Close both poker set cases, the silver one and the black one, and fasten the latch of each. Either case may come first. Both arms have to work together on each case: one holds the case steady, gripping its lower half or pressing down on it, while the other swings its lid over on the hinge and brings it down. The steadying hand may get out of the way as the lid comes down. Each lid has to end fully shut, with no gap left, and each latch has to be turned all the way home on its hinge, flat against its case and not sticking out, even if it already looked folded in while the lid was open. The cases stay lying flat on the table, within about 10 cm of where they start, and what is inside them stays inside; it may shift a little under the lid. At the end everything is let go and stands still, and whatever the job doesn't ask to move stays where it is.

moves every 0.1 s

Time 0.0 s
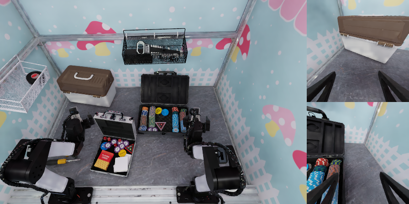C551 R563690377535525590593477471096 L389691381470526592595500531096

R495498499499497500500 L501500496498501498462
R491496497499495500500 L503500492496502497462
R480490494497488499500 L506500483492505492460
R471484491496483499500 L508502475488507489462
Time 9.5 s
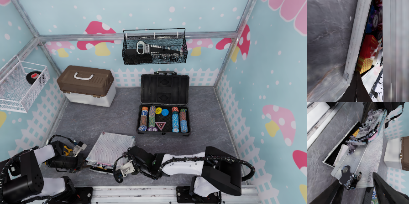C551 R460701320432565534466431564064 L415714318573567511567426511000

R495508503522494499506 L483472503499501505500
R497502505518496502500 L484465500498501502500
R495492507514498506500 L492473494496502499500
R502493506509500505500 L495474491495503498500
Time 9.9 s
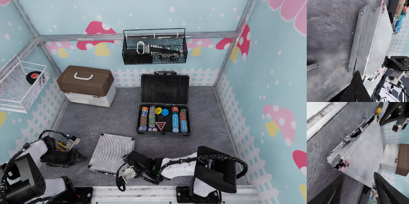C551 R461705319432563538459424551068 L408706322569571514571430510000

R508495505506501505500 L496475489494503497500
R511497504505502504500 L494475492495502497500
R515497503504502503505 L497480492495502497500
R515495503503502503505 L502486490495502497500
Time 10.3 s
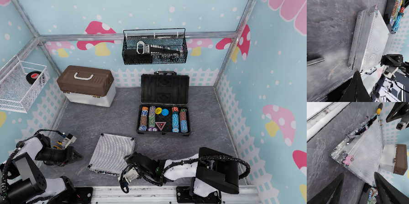C551 R463705318430560539460422549072 L405701322569571513571430510000

R515495503503503503500 L504489491495502497500
R514496503502503502500 L503489493496502497500
R513498504502503502500 L502489495497501497500
R510499504502503501500 L502490495497501497500
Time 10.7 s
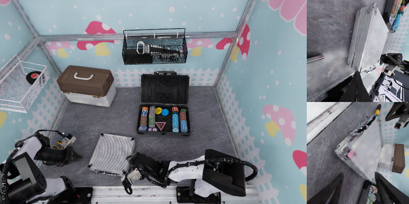C551 R466705318429559539461421548073 L405700321569571512571430510000

R511500504501503501500 L503492495497501497500
R511499504501503501500 L503493495497501498500
R513499504501503501500 L503493496497501498500
R511499504 L503493496497501498500
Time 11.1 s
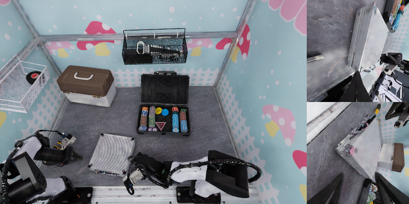C551 R468704318429558540462421548073 L405700321569571512571430510000

R509501504 L503493496497500498500
R507502504 L503492496497500498500
R507502504 L503492496497501498500
R507502504 L503492496497501498500
R507502504 L503493496497500497500
R507502504 L504493496497500497500
R507502504 L504493496497500497500
R506502504 L504493496497501497500
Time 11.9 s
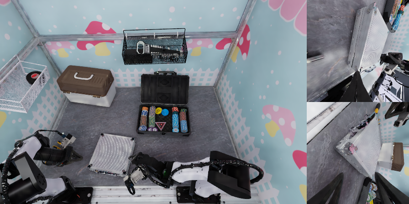C551 R469704318429558540462421548073 L405700321569571512571430510000

R504501503 L504493496497501497500
R503501502 L504493496497501497500
R502501501 L504493496497500497500
R502501501 L504492496497500497500
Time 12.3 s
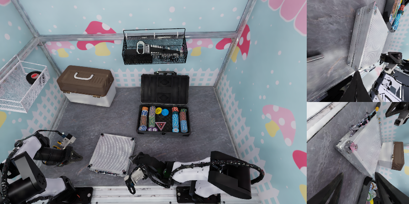C551 R470704318430558541463421548073 L405700320569571511570430510000

L504493496497500498500
L503494497
L503494497
L503495497
L503495497
L503495497
L503495497
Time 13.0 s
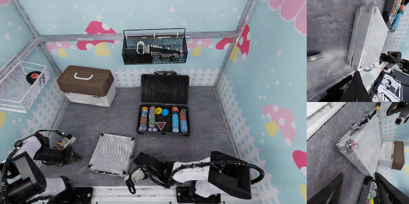C551 R470705318430558541462421548073 L405700320570571511570429510000

L503495497
L502495498
L501496499
L501498499
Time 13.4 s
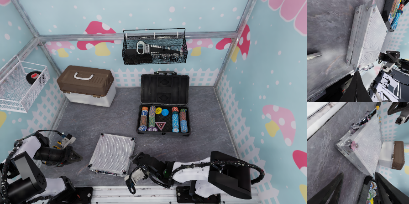C551 R470705318430558542463421548073 L405699320570570510569429512000

hold
hold
hold
R498498495502501501500
R498497490503502501500
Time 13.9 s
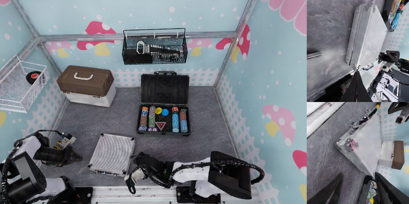C551 R471705318431558543463420548073 L405698320570570510569429512000

R496493478505505501500
R493489468506507502500
R493488464508511503500 L503500501
R494487468509516503500 L505500501
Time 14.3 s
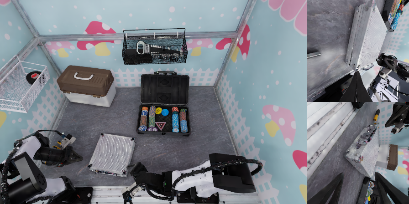C551 R468703305430554546463417542073 L406698320570570510569429512000

R486486478510518503488 L513501503
R480488486510519503488 L520502505
R472492497510519503485 L528504507
R466495501510517503491 L531505510501497498500
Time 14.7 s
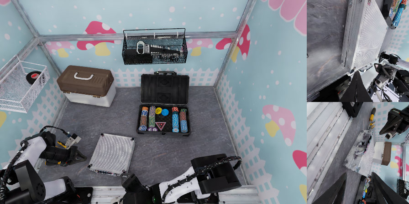C551 R460701298436548560470413538056 L412698319569572506571430510000

R475496503508513503495 L521505511501496498500
R472495503508511504494 L521504514501494497500
R469495501508510504495 L523505515501494497500
R471496499506507503500 L520504512502496497500
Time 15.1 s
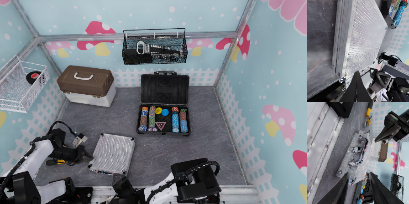C551 R451701300443543570474410534049 L420699320569572505571430510000

R472496500505506503500 L518503513503496497500
R476496503505506503500 L515503514502495498500
R475498503505506503500 L516503511502497498500
R478500505505505502500 L511502510503497498500
